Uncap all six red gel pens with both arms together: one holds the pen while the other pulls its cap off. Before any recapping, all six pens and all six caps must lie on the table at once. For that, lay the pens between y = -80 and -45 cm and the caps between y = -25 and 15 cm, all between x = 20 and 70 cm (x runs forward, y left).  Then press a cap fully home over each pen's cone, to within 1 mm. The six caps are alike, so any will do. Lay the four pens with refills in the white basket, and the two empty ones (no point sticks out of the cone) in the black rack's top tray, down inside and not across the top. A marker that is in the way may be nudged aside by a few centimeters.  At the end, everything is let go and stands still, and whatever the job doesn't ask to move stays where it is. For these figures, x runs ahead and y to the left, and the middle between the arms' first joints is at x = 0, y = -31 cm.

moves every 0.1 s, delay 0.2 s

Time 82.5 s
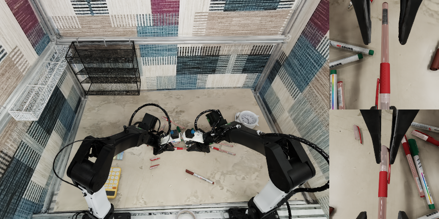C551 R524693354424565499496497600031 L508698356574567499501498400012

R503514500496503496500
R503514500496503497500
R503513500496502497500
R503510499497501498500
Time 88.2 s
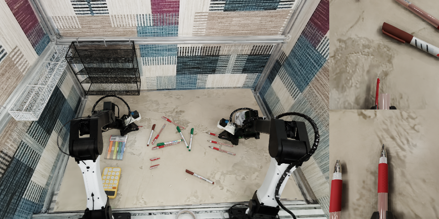C551 R572713381432569526535499594008 L459712395570568522527503404012

R499502500 L502513492495500498490
R499502500 L502510493496500498490
L501504495
L501503496
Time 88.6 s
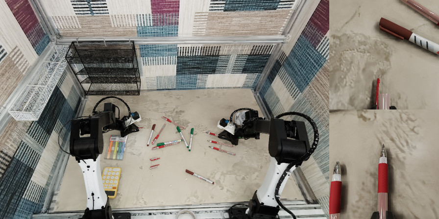C551 R572713381430567526535500594008 L459715394571567520527500404012

R500502499 L500503497
R500502499 L500503498
R500502499 L499503498
R500502499 L499503498
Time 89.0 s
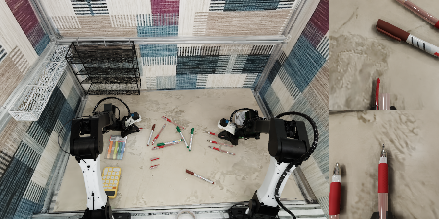C551 R572713381430566526535500593008 L460715394572566520527500404012

R500502499 L499503498
R500502499 L499503498
R500502499 L499503499
L499503499
L499503499
R501501499 L499503499
R501501499 L499503499
L499502499
L499503499
L499503499
L499503499
R501498500500500499524 L499499499499500501517
R501496500500500499524 L499496499499500501517
R501493500500500499519 L499492499499500501515
R500491499 L498489502
R500490499 L498489503
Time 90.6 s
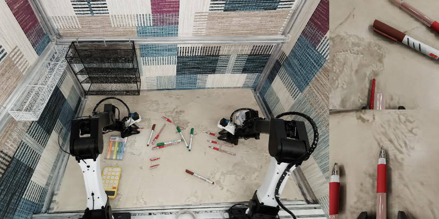C551 R572713382430566527536500593030 L460714393573566518527498404028

R501490499 L498488503
R501478499 L498473503
R501467499 L498458503
R500456500 L500445502502500502500
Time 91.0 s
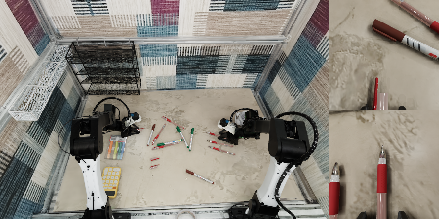C551 R572713381430567526536500593030 L460714392572567518527497404029

R500445505503499500500 L502432502505500501500
R488444503505497500500 L509436492508501503500
R476448498505494500500 L516448481508502505500
R477461495504495501500 L515463482506502504500
